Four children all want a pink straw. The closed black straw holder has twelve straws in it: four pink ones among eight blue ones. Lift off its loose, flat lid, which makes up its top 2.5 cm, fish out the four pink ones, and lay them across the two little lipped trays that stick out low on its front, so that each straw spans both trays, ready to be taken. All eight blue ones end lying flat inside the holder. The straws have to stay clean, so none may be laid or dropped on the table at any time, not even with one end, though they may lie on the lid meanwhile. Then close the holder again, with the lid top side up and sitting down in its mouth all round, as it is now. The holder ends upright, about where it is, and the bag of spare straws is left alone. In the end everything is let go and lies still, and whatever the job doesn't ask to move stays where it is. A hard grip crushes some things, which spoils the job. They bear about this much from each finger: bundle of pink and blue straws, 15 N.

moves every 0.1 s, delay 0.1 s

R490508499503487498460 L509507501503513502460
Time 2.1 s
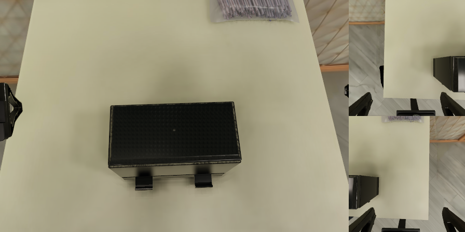C568 R572592297496588548600501507093 L435594288497589545600500506093

R481515499505475496460 L517514501505526504460
R471521498508464495460 L525519501508537505460
R466517500511457495460 L531516503511543505460
R464514502514454495462 L533513506514546505462
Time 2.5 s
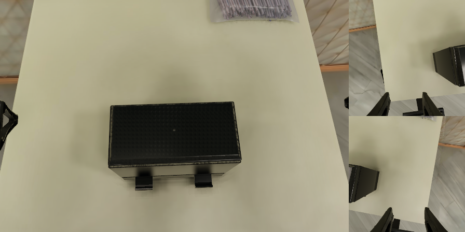C568 R568599295489588546596498527035 L438600287504589545599503485035

R463514503514453495481 L534512508515548505481
R462515502514452495500 L535513508515549505500
R461515501514452495500 L536513507515549505500
R461515500515452496500 L536513505515549504500
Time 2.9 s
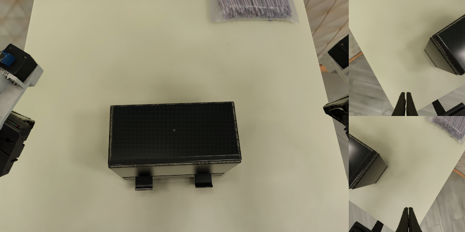C568 R559606295473585545576490564003 L446607288519586547583510446004

R461515498515452496500 L536513504515549504500
R462515497514452496500 L535513503514549504500
R462516497514453496500 L536516502513549503500
R466517497511457497500 L533517502511545502500
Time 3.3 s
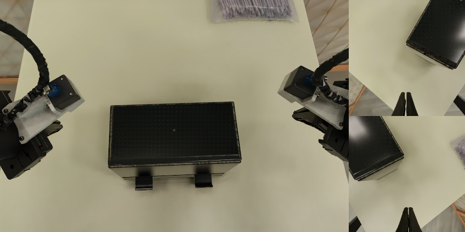C568 R550612295461583540545480587003 L454612289533584544555521419004

R469518496509461498500 L530516500510540501500
R475513496507468499500 L525511499509532500500
R479509495506474500500 L521507498507526499500
R485505495504483501500 L516504497504517498500
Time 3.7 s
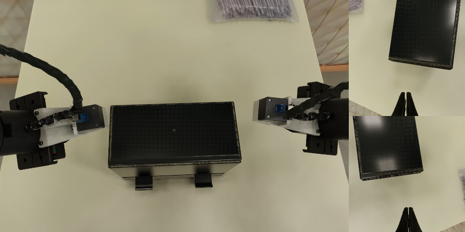C568 R542618295451582530506469595003 L461618290544583535516531406004

R490502494502490502500 L512502497502511497500
R492502494500494503500 L509500496501507496500
R493502494498496503500 L509500496500505495500
R493501493498496503500 L509500496499503495500
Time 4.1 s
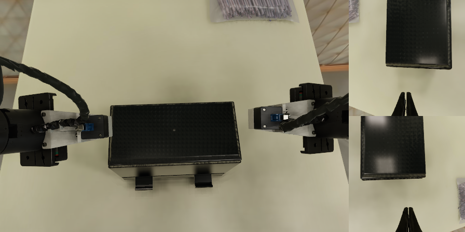C568 R540618296449581529497465594003 L463618291546582533506534406004

R493501493498497503500 L508500496499503495500
R494501493497497503500 L507500496498502496500
R496502494497498502500 L505501497498502497500
R498501496 L503501497
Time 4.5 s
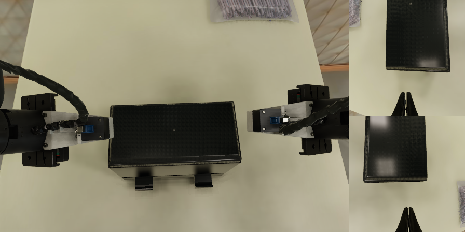C568 R539619295447580527495465594003 L464618290549581533505535406004

R499501498 L502501497
L501500498
hold
hold
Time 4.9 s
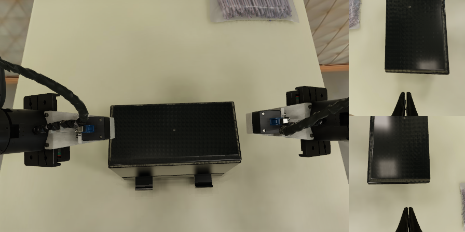C568 R538619294446580525495467594003 L465618290551580531505534406004

hold
hold
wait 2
R493511502 L502512502
R485523503 L506525503
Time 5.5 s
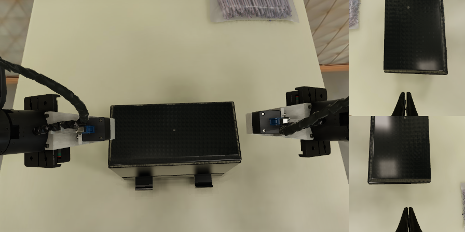C568 R538619294446581525495468594003 L465618290551580531505533406004

R483528503 L509530503
R487525505 L509524506
R495512509504504499500 L504509510505498501500
R500505510504504499500 L499502510505497501500
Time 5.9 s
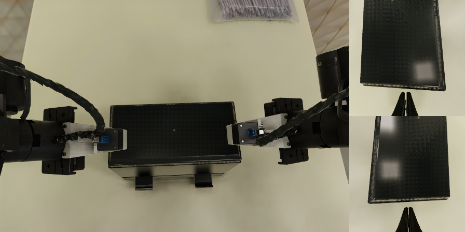C568 R532627292445581521491470595003 L469627288553581526503529404004

R503500508503504499500 L496498508505497502500
R503500506503503499500 L496499506504497502500
R504501505502503499500 L496499504503498502500
R504501504502503499500 L496499503503498502500
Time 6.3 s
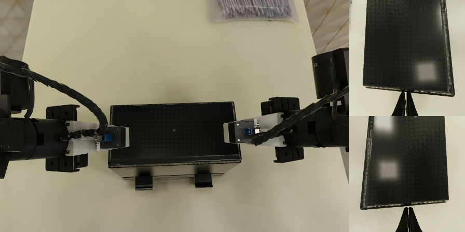C568 R531628293445580523492468594003 L469628290553580528504531405004

R504501503 L497499502502498502500
R503501501 L497499502
R502499501 L498500501
hold
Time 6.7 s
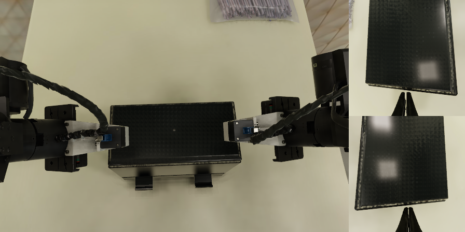C568 R532628294446580524494467594003 L469627290551580531505533406004

hold
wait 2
R496499498500498500500 L504500499500502499500
R493499496500497501500 L508499498500503499500
R489496495500496503500 L512497496500504496500
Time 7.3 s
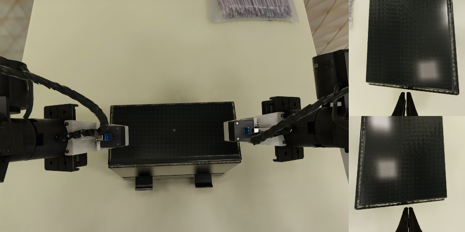C568 R532628294446580525494467594003 L468628290550581531505533406004

R485494495500494505500 L515495496500505494500
R482492494500494508500 L517493496500505492500
R478490493500492510500 L521491494500506489500
R479481493500492510500 L520482494500506489500
R479472493499493510500 L520473494500506489500
R479461501499493510500 L520462502499506489500
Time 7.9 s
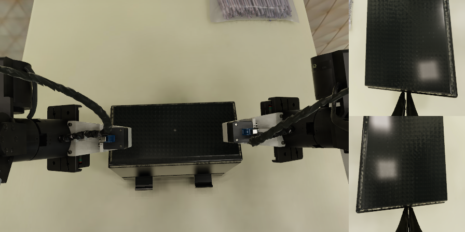C568 R531627294446580525493467594003 L470627290551581530503533406004

R480453510499494510500 L520452511499506489500
R478465531498493510500 L521464532499506489500
R476482546496493510500 L522482547497506489500
R475495553494492510500 L523495555495506489500
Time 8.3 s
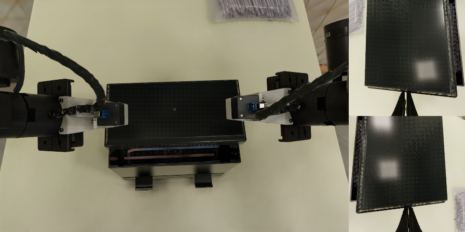C568 R531617299446579527494464593003 L469617296551580532503536407004

R473497554495492510500 L524497557496506489500
R472493554498491511500 L525494558498506489500
R470492554499491511500 L525493558499506489500
R470507548500491511500 L527508553500507490500
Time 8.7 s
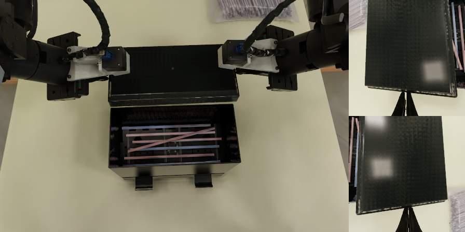C568 R530620323447581524495469595003 L468619319551581529504531405004

R469523542500490512500 L528524546499507490500
R470543522499490511500 L529544526498507490500
R470552512500490512500 L529554515500507490500
R470556501501490512500 L529558505502507490500
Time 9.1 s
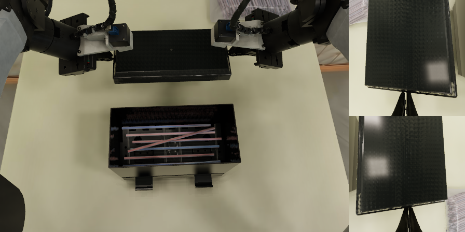C568 R529628336447582523496471595003 L468628332551581527505529404004

R470558498502490512500 L529560502502507490500
R470552500503490513500 L529553505504507490500
R470545502504491513500 L529546507505507490500
R470530503505491513500 L529532507505507490500
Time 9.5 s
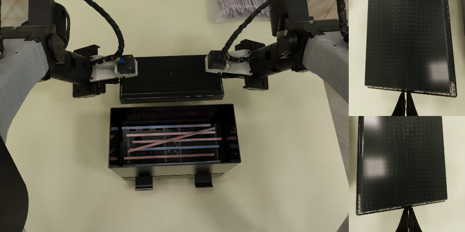C568 R530652335448583520495474596003 L468651330551582525505526404004

R470520502505491513500 L528522507505507490500
R470508500504491513500 L529510505504507490500
R470501498502490512500 L529503503503507490500
R470498495500490512500 L529500500502507490500
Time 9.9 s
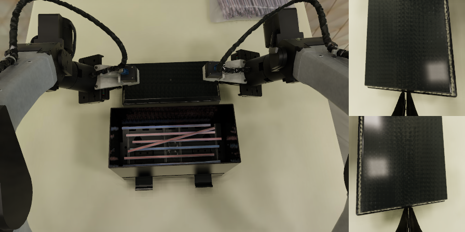C568 R529660337447582524495469595003 L468659333551581528505529405004

R470498493499490512500 L529500498500507490500
R470498492499490512500 L529501496500507490500
R470497492499490512500 L529500496499507490500
R470497492499490512500 L529500496499507490500
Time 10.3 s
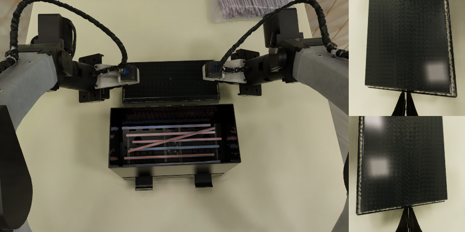C568 R529660338447581524495469595003 L468659333551581529505531405004

R470497491499490512500 L529500496499507490500
R470498491498490512500 L529500495499507490500
R467507489499489513500 L532509494499508489500
R464516487499488514500 L535519493500509489500
R465519486499488514500 L535522493500509489500
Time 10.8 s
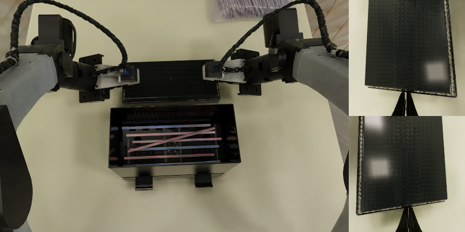C568 R529661338447581525495468595003 L468660333551581530505532405004

R465517487499487515500 L535520493500508489500
R474509492500490512500 L525512498501506492500
R483504497501493509500 L516507502501503495500
R488506496500495506500 L510506503500502497500
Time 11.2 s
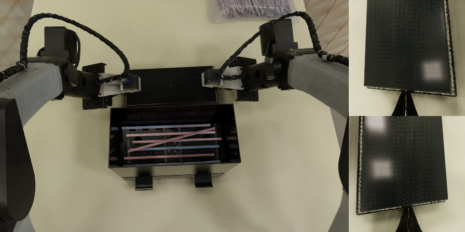C568 R529667337447581524495468595003 L468666332551581529505531405004

R494508496499496504500 L505509502499501499500
R496508495497496504500 L501508500
R499507494497496504500 L498507500
R507495495498498502500 L491494501500501499500
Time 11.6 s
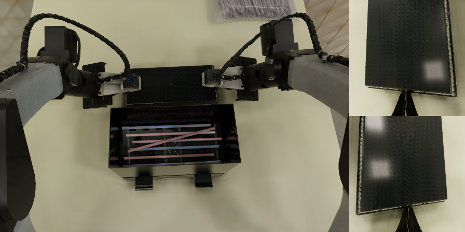C568 R530667338447580526495466594003 L468666333551581531505532406004

R513484497499499500500 L485482502501500500500
R513461498 L486459502
R510436500 L489436503
R502419498502498498500 L495442503
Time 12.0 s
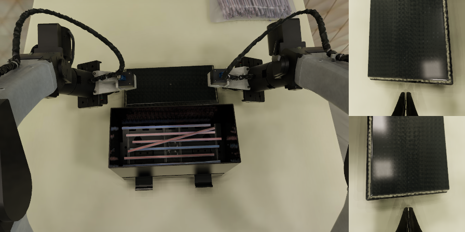C568 R533663337447581524495469595003 L465662333550581530506531405004

R497416489501499496500 L499461499
R490431469495501490500 L500487493497502499500
R485446454491504485500 L500502491495502499500
R476457443488505480500 L499501495497502499500
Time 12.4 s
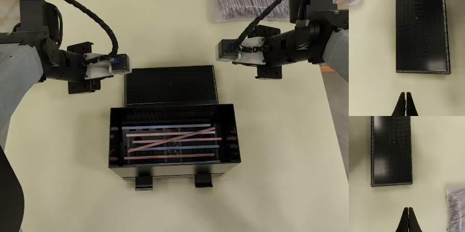C568 R532637336451582529494464593003 L464650334550580533506534406004

R477461440488508478500
R478467440486509477510
R479473438483510478510
R477485437478508482506
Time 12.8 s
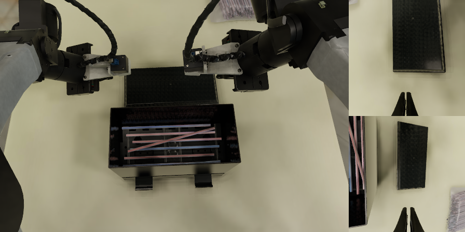C568 R522625321465591524490471595006 L464649333550581531505533406004

R475495434473507485500 L502503500
R472510434468506488500 L502503500
R469521434464505490500 L501502500
R476540446469505492500
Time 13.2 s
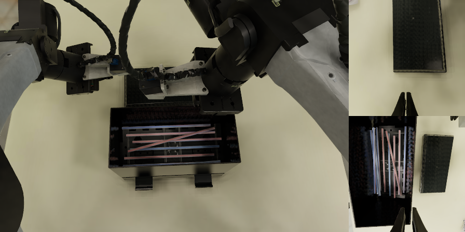C568 R509619301479598504490493599012 L464650334551581531504533406004

R482552457475504495500
R492558474484503497500
R493558488491502499500
R492545498496501502500
